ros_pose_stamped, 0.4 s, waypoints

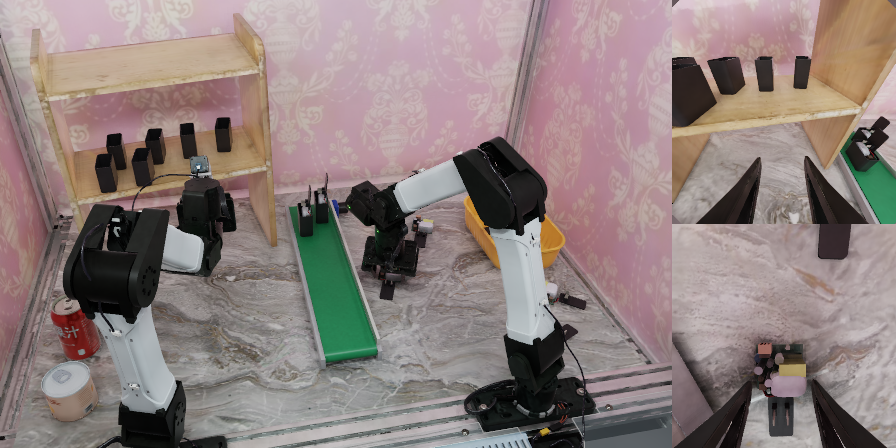R 359 -156 18, 30 -14 -94, -39 -92 2, 64. L 439 200 198, 98 -3 -18, -3 -100 1, 45. Camera -587 152 852, 80 -16 -58, -20 -98 0
right_pose: {position: {x: 0.3590, y: -0.1562, z: 0.0181}, orientation: {x: 0.966, y: -0.194, z: 0.164, w: 0.041}}
right_gripper: {position: 0.0637}
left_pose: {position: {x: 0.4392, y: 0.2005, z: 0.1981}, orientation: {x: 0.769, y: -0.006, z: 0.639, w: 0.014}}
left_gripper: {position: 0.0455}

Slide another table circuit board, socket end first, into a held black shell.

right_pose: {position: {x: 0.3589, y: -0.1558, z: 0.0178}, orientation: {x: 0.967, y: -0.193, z: 0.163, w: 0.040}}
right_gripper: {position: 0.0640}
left_pose: {position: {x: 0.4205, y: 0.3229, z: 0.2603}, orientation: {x: 0.772, y: -0.025, z: 0.635, w: 0.023}}
left_gripper: {position: 0.0462}
